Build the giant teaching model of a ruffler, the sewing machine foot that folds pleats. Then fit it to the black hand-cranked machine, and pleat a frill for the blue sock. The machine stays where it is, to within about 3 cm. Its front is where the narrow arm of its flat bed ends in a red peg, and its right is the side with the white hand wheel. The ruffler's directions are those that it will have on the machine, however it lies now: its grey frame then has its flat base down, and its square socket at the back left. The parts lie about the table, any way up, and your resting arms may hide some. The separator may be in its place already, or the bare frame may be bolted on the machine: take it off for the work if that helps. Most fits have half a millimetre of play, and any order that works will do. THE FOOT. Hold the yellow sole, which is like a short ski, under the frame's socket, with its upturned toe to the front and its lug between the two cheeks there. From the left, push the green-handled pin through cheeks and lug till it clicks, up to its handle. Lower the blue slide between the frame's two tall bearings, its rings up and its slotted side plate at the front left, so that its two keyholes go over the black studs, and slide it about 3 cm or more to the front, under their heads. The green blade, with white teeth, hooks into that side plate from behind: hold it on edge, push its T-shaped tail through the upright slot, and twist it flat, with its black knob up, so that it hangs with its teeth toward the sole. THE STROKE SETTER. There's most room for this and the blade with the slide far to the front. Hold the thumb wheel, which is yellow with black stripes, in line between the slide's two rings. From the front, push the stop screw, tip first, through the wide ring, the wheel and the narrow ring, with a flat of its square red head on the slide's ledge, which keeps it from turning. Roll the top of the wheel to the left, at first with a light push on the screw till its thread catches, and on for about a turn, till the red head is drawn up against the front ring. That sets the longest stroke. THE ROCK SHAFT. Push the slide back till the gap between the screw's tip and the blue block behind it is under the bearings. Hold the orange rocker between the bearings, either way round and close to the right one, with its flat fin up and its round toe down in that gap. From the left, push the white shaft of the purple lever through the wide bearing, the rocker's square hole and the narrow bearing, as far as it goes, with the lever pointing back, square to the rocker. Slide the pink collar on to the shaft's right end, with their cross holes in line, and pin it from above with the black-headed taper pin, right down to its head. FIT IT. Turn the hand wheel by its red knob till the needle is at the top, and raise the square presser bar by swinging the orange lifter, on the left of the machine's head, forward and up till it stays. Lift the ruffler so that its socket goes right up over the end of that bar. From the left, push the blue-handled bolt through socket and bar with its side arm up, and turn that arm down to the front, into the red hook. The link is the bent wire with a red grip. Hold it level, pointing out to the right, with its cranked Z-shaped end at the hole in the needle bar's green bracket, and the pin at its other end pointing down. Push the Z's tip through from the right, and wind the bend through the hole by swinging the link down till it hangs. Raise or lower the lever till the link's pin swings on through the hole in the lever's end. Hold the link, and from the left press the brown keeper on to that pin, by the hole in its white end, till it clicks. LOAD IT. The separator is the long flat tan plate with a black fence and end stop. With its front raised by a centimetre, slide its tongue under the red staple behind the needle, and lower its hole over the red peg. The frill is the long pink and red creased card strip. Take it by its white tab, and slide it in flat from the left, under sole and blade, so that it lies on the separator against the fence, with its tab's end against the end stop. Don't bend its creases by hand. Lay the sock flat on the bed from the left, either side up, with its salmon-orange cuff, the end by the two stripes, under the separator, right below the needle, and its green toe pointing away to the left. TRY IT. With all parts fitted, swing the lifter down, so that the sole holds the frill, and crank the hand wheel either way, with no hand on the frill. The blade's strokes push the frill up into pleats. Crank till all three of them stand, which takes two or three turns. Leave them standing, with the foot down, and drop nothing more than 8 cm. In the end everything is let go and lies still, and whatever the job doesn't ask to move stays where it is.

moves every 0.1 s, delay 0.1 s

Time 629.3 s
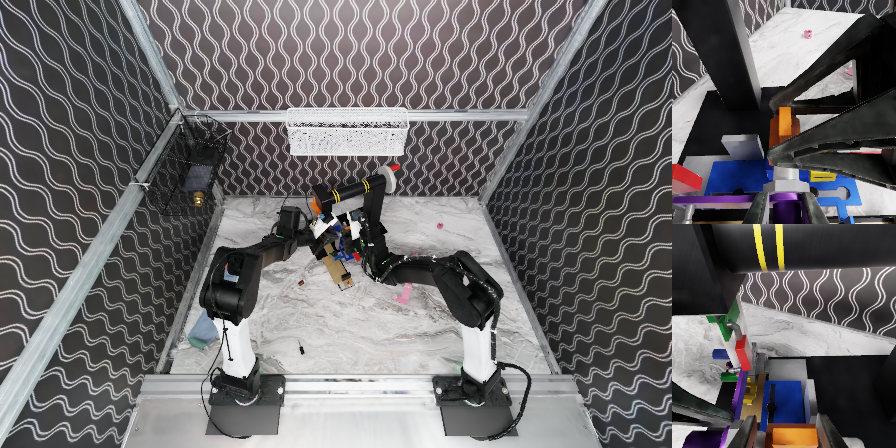C550 R508690402458529586590504543036 L499693395580543541542507410021

R500497498 L497504499498499502500
R501494496 L494503497497499502500
R501491496 L488501493497500502500
R502488494 L483498489497501502500
R500486495 L473495485498500502517
R499487495 L464492482499499502517
R493492496498499497485 L454494486504494500510
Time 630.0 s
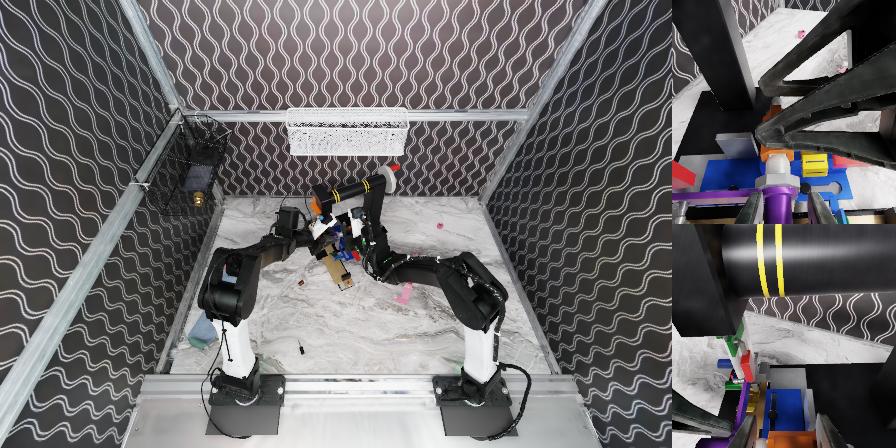C550 R508685401457526586590504543036 L498693393582543538540506408033

R487494497499499497485 L449497493508490498500
R483495498500499497491 L453510491508488498500
R483496499 L459517489507488498500
R485502500500500496500 L463518486506488498500
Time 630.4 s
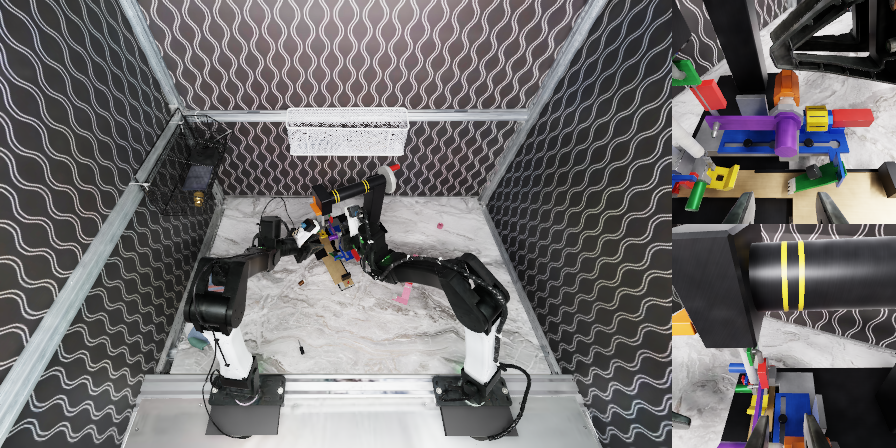C550 R505682400456526586589504545021 L485695388580540545546508412038

R490507501499501496500 L472507493505491499500
R491512503499501495500 L472504491506490499500
R490516504498501495500 L471504487506490498500
R487519505498500495500 L467514477503488498500
